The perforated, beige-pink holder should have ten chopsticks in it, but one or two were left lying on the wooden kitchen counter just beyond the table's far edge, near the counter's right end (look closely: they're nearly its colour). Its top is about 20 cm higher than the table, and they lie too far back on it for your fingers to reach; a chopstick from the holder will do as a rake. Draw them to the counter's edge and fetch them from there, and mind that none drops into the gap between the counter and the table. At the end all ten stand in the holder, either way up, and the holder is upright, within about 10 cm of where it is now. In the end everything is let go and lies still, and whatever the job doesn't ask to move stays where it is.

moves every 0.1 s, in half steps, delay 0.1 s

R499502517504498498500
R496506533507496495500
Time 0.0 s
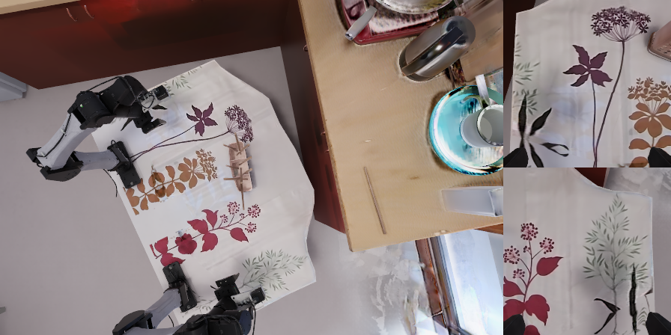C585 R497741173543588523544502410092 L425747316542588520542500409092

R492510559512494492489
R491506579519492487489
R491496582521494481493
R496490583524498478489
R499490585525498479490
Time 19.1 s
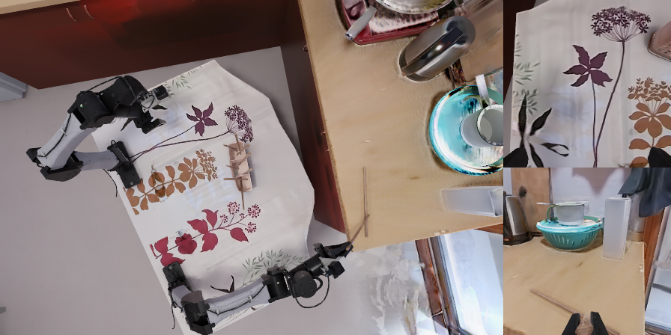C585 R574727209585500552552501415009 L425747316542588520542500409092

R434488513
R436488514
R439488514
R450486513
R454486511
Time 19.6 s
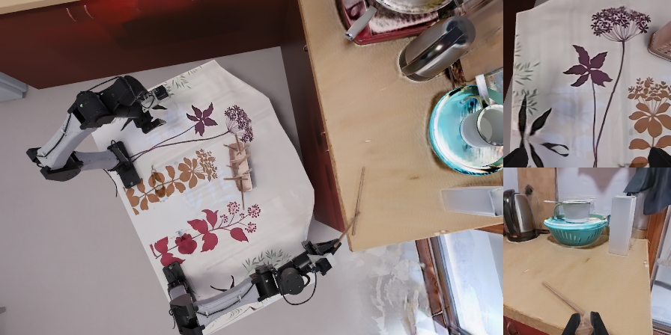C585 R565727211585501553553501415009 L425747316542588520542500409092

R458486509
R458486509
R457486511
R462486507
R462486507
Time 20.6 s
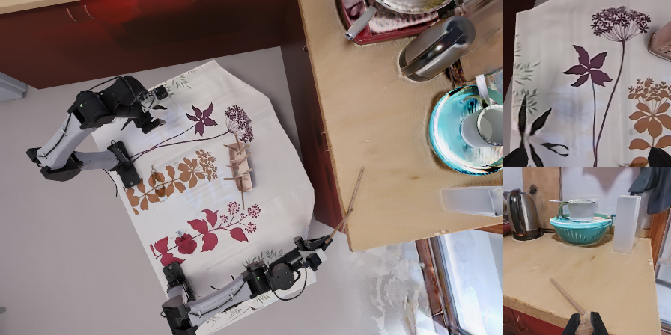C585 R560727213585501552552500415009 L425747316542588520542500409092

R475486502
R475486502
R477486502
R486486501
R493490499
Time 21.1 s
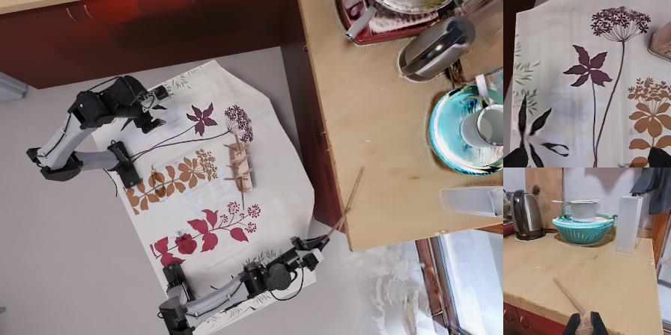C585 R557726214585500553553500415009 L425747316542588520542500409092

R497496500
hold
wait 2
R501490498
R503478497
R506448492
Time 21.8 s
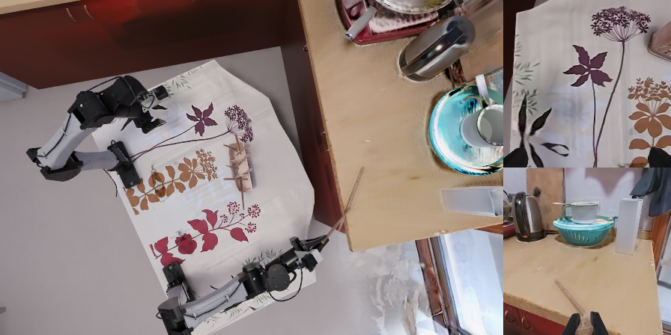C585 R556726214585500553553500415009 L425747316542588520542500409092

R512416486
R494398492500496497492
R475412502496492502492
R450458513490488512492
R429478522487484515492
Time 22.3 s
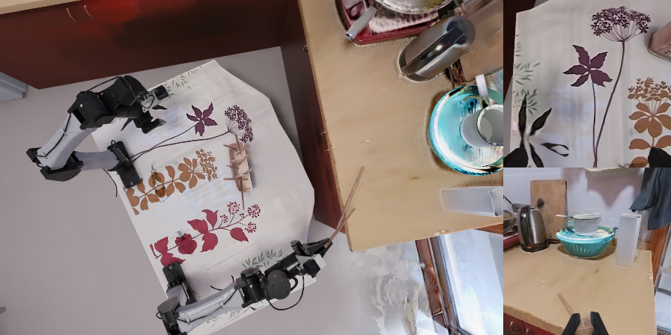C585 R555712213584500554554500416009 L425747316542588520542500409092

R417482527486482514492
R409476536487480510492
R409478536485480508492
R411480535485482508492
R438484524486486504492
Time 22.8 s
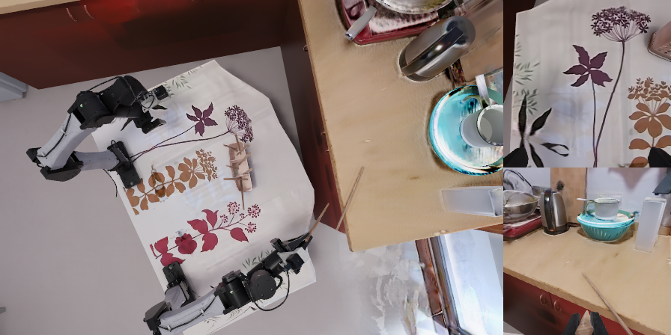C585 R539709219578512562562502422009 L425747316542588520542500409092

R438482524486488504492
R435484524486488504492
R422482531485486506492
R438478521487490502492
R440474515489492501492
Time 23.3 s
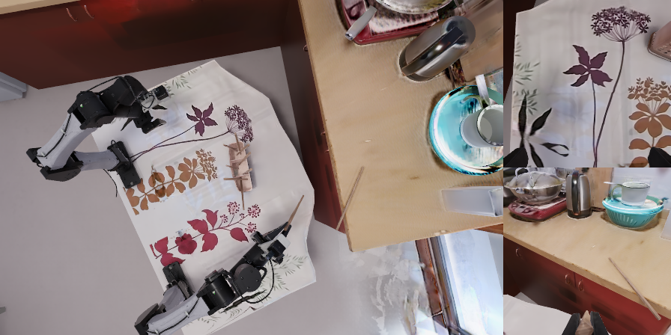C585 R525709226569522569570502429009 L425747316542588520542500409092

R440480515487492502492
R427486525485490506492
R443484518487492502492
R445484516487494502492
R443488515486494504492
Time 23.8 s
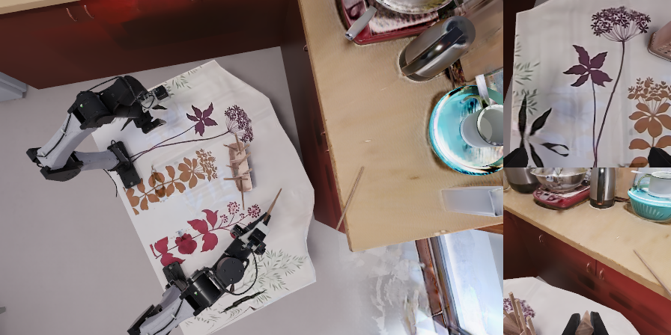C585 R511707232561529573577502436009 L425747316542588520542500409092

R430488524485492506492
R446490520489494504492
R452500522488496505492
R456510528485496508492
R442510540484494510492
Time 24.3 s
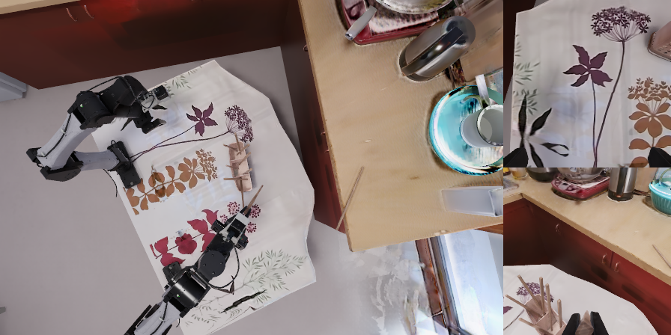C585 R497703237554535576581500442009 L425747316542588520542500409092

R450520560483490511492
R465544570478492513492
R486554564478496513492
R493564570477496512492
R497556568479496509492
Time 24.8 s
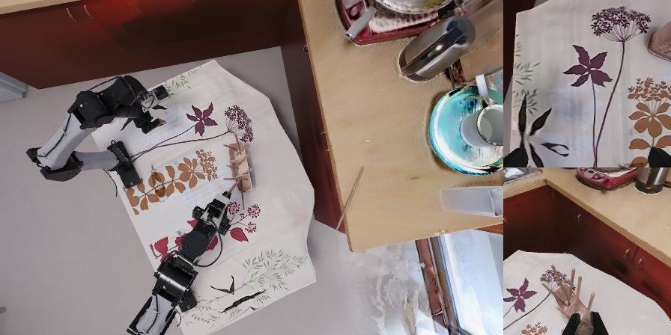C585 R484704248544543579587500451009 L425747316542588520542500409092

R500546565483494504492
R503550555486496504492
R507550545487498502492
R508546541489498501492
R512540536492500501492
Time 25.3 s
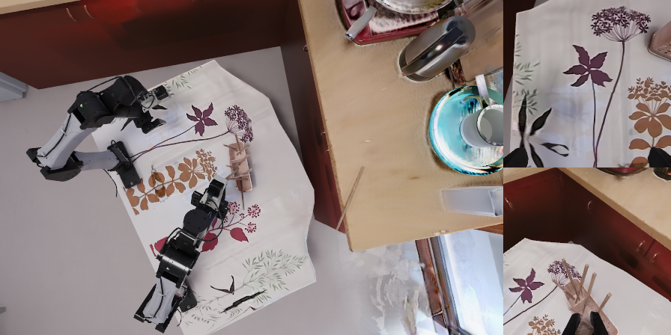C585 R482709256539550578589500455009 L425747316542588520542500409092

R515544531492502501492
R519544527493502499492
R519546527493502499492
R518536525
R517514520
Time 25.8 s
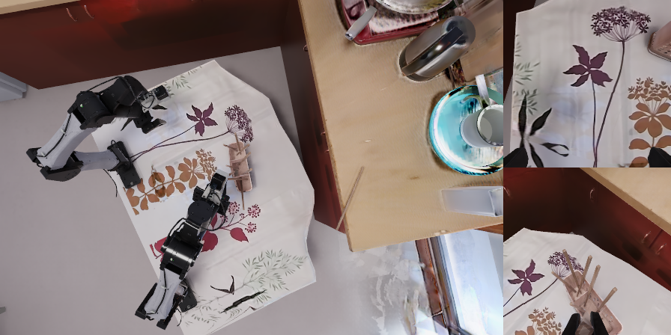C585 R482717259537555575590500456009 L425747316542588520542500409092

R514506517505502494492
R514500514506502492492
R512494510506502492492
R511486509508502494492
R510480506508502494492
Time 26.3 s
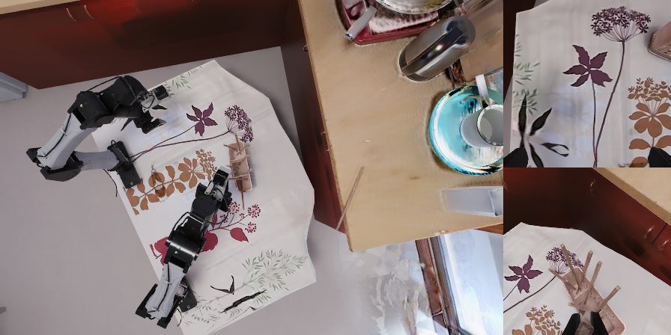C585 R483722261536557574590500456009 L425747316542588520542500409092

R510480506506502492492
R510484506505502494492
R510484506505502494492
R509486505505502494492
R507488504504502495492
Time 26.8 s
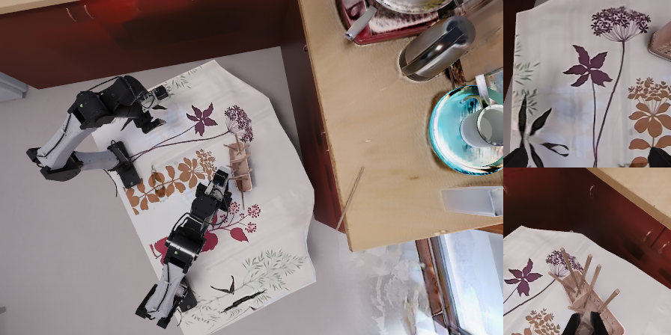C585 R483720261537555575590500456009 L425747316542588520542500409092

R506492502
R504496501
hold
hold
hold
R502502501
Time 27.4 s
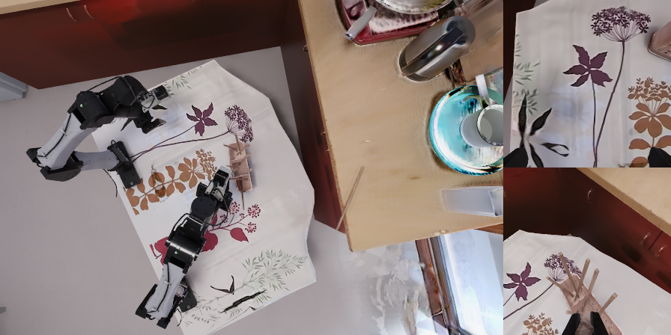C585 R484719261538554575589499455009 L425747316542588520542500409092

R503508503
R505522507
R506536508494500500492
R508550509493500502492
R509552508493500502492
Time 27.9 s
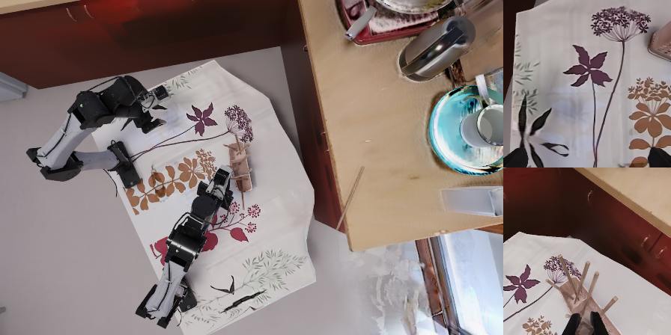C585 R484721262539553575589499455009 L425747316542588520542500409092

R509554508493500502492
R508548506494498500492
R508548509494498500492
R509552511493498502492
R510562513492500504492
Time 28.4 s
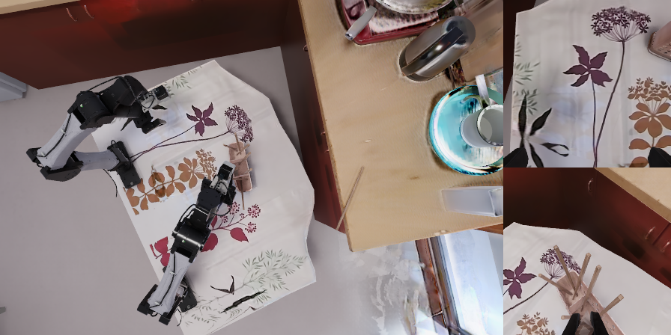C585 R485730265538556573589498455009 L425747316542588520542500409092

R514576517488500505492
R516594521485500508492
R519604524482500509492
R516600521482500509492
R514604517482500509492
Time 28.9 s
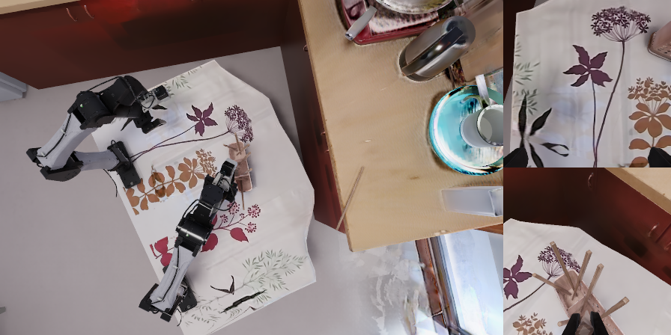C585 R486736267537558572590498455009 L425747316542588520542500409092

R512598513486500507492
R512590510488500505492
R512584508489500507492
R510572506490500505492
R509568505492500504492
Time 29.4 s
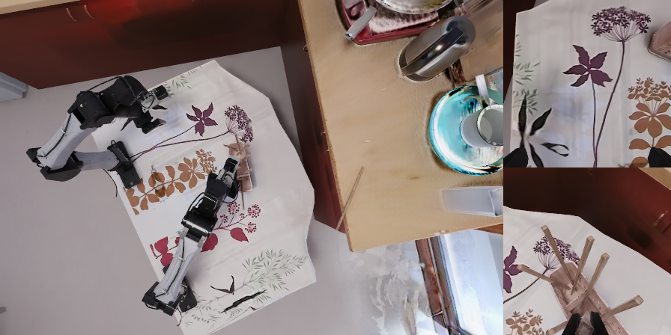C585 R487746269536561570590498456009 L425747316542588520542500409092

R509568502490500505492
R507564501490500505492
R507560501492500504492
R508562499492500504492
R507558498490500505492
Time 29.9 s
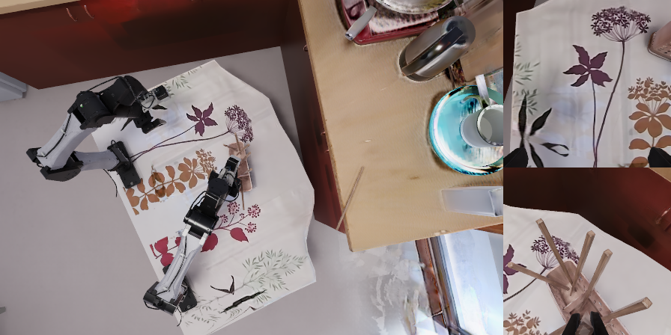C585 R488750270536562570590498456009 L425747316542588520542500409092

R505548497492500504518
R505542497493500505518
R507542495493500505515
R505544494490500505500
R504544493490500505500
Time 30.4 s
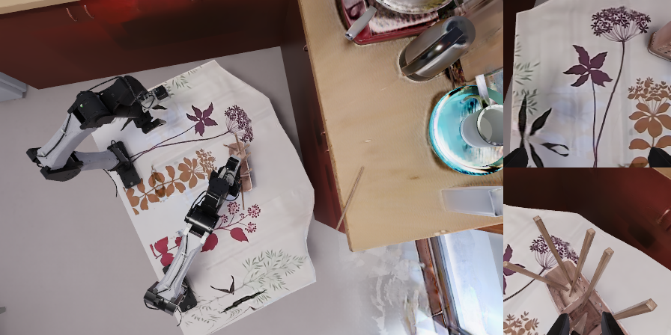C585 R488752270536561570589498455026 L425747316542588520542500409092

R502538494490500505500
R500530497493498505500
R499520502
R499520502
R499518502
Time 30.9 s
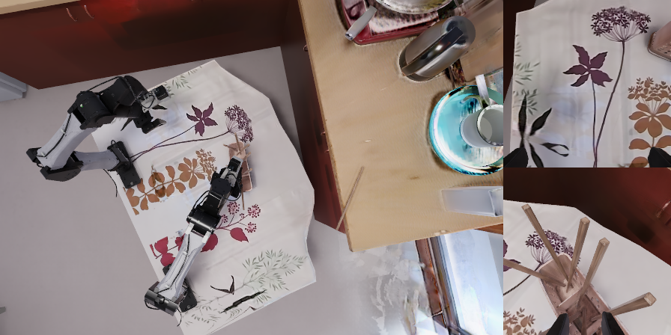C585 R489755269536563568589498455026 L425747316542588520542500409092

R496512502
R496506502
hold
hold
hold
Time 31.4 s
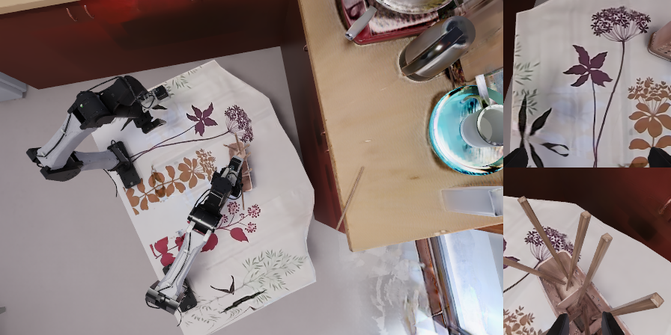C585 R489757270535564568589498455026 L425747316542588520542500409092

hold
R495492493
R492484488
R486458473
R480432462
R484406450507504501500
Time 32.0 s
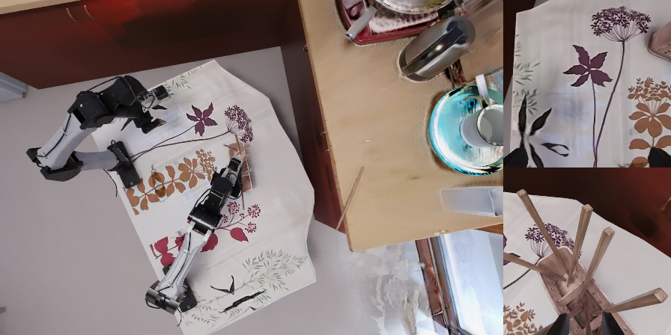C585 R488758268534567566590498456026 L425747316542588520542500409092

R492376444517508499500
R516382440530516502506
R536402442540522505506
R552438445548528512507
R559468455551530514500
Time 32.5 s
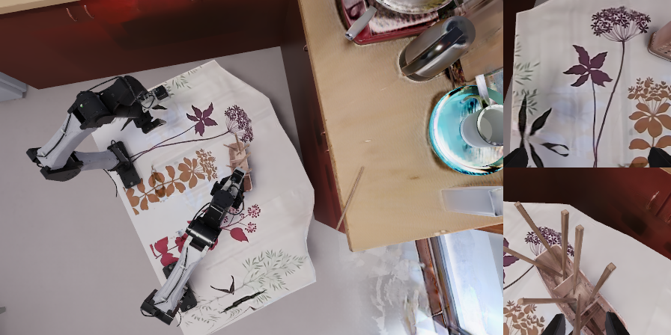C585 R492749259537564568586503450032 L425747316542588520542500409092

R562472466555530515507
R563456475562530510505
R566440475566530509507
R566428475569530506505
R567424473570530504507
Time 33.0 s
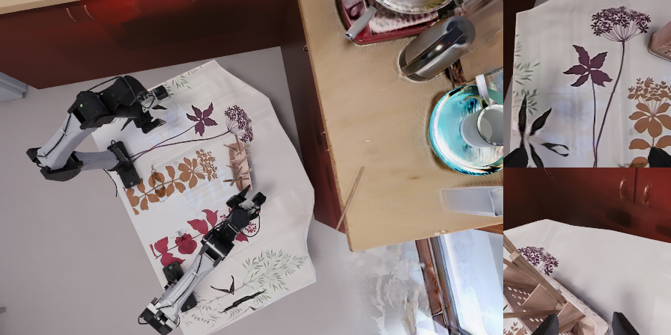C585 R505759249544555571572526435043 L425747316542588520542500409092

R566428472568532503505
R566432472567532504507
R567430470566530503505
R568434469566530503507
R571444468564530505504
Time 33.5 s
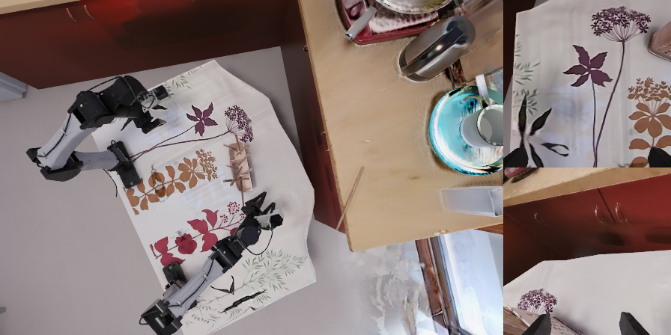C585 R519761241556539573554550432054 L425747316542588520542500409092

R571458468562530508507
R573472470560530509505
R572480467558530509507
R575480464558532509505
R576476462558532509507
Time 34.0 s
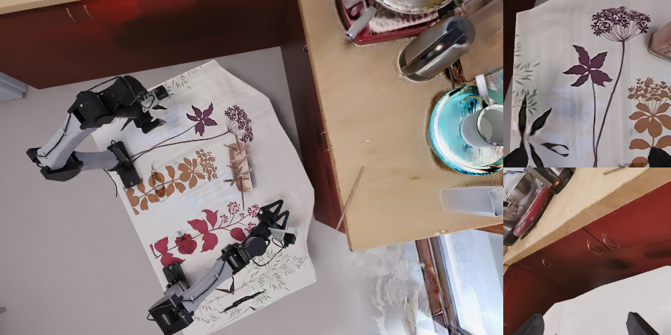C585 R532763233568523570536573441064 L425747316542588520542500409092

R577474458558534509505
R578476454558536509507
R580478452556538508505
R581476451556538508507
R584472450557540507500
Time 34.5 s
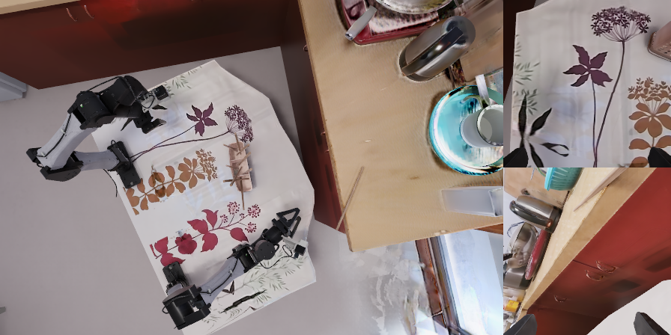C585 R545770226578515561516589457075 L425747316542588520542500409092

R583460452557538504507
R579450456555536500505
R565446463547532497500
R557446467541528495500
R549450470535524496500
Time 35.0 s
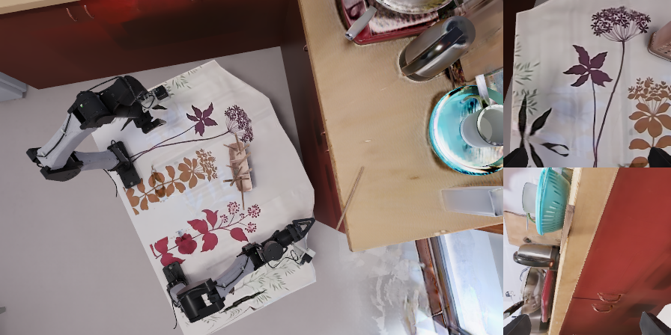C585 R557775219587511548500597477083 L425747316542588520542500409092

R544454472532522496500
R539460475528520495500
R535460480525518495500
R530460483522516492500
R530458483521514491505
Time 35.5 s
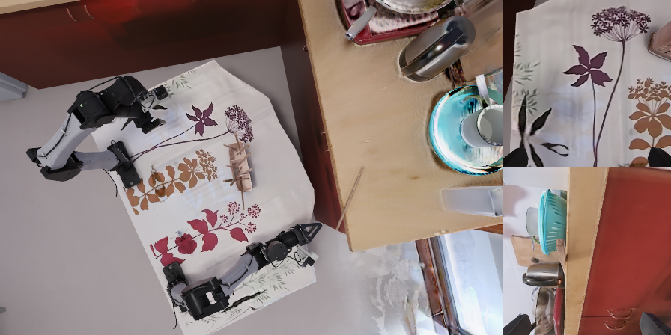C585 R561775216591510541495599488083 L425747316542588520542500409092

R530458480521516491505
R532458480521516491500
R527458484518514491500
R522456487516512490500
R517456489513510490500
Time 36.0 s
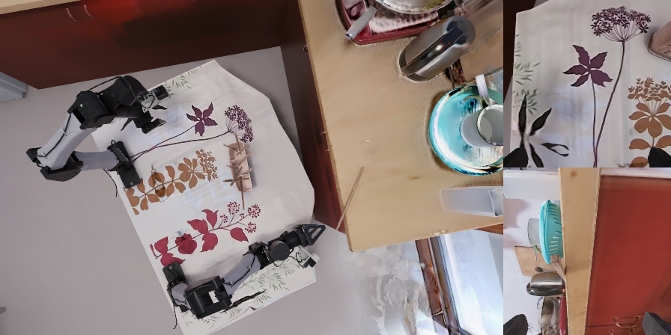C585 R564776215592509538493600494087 L425747316542588520542500409092

R516456490512510489500
R516456490512508489500
R518456491512508489500
R514460493511508491500
R508474494505506494500
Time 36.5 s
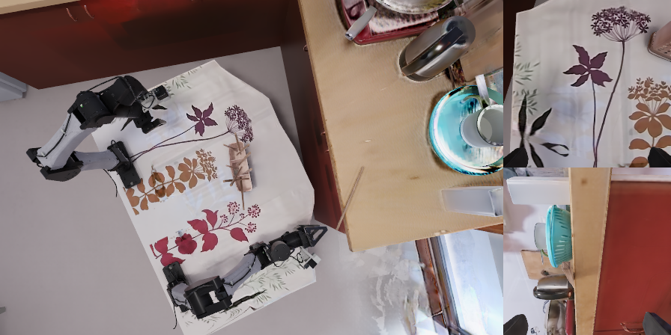C585 R565773214593505536495600497087 L425747316542588520542500409092

R503492497
hold
hold
hold
hold
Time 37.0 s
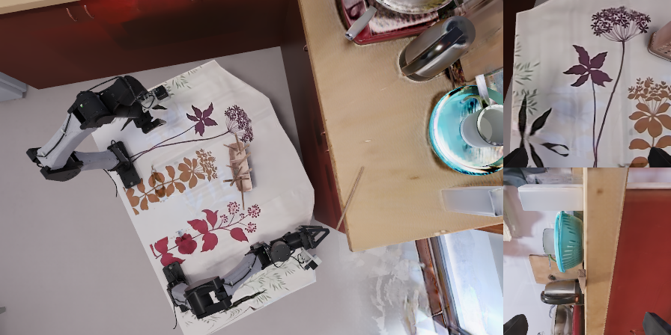C585 R566770213594503534497600499087 L425747316542588520542500409092

R505498504
R510496506
R524492512
R535494517
R527506512498498506500
R525520511495498509500
R524530509494498510500
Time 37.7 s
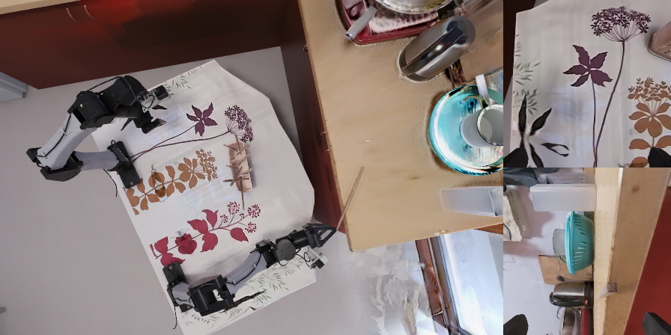C585 R571765216594498534502600502087 L425747316542588520542500409092

R528530510494498510500
R525530508495498509500
R520530507495498509500
R518528507495496509500
R518528507495496509500
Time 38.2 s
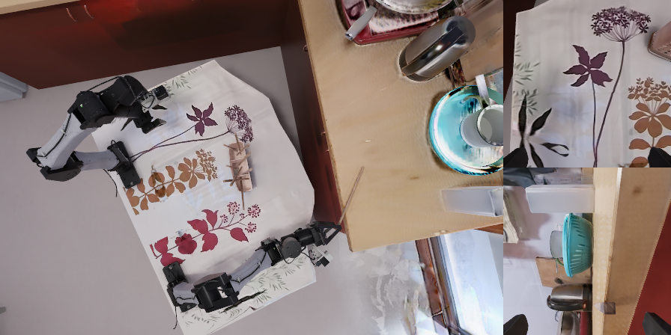C585 R576766217594498533501600501087 L425747316542588520542500409092

R516526509495496509500
R515526507495496509500
R509526508495496509500
R503526505495496509500
R502524504495496509500
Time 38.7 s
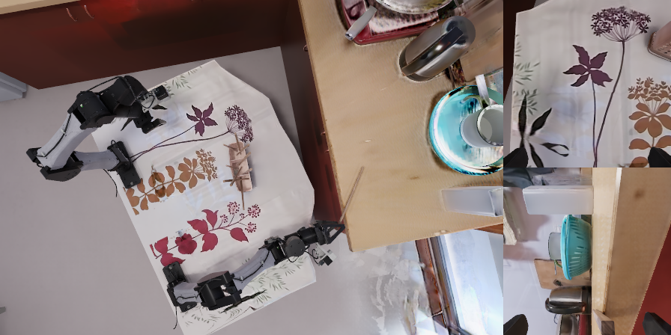C585 R579767218594499533501600501087 L425747316542588520542500409092

R500524506495496509500
R500524506496496507500
R500522506496496507500
R500520503496496507500
R500514503498496506500
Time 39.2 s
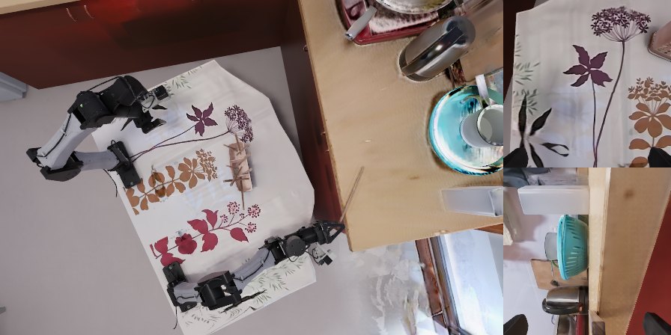C585 R579768218594501533499600500087 L425747316542588520542500409092

R500506503
hold
R499498504
hold
hold
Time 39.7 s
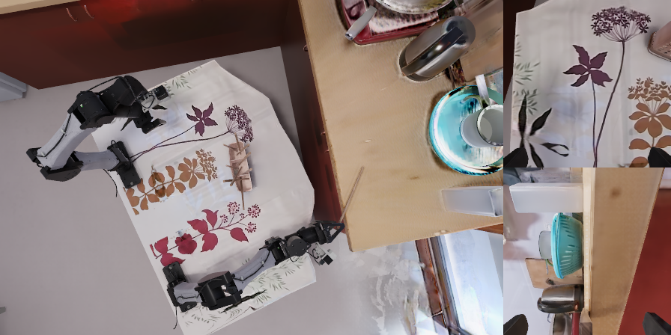C585 R579770218594504534496600499087 L425747316542588520542500409092

hold
R500498500501500498460
R500498500501500498460
R500498500501500498460
R500498500501502498460
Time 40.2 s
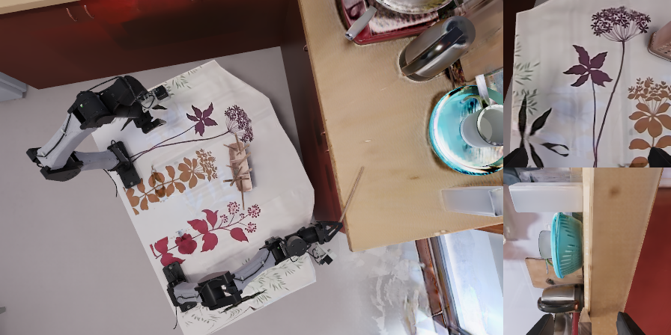C585 R579770218594504534496600499044 L425747316542588520542500409092

R500498500500502497461
R500496500500502497482
R498500499498500499495
R500500500498500499495
R499502502498500499495
R498492499
R498482499
R499450502
R499418502
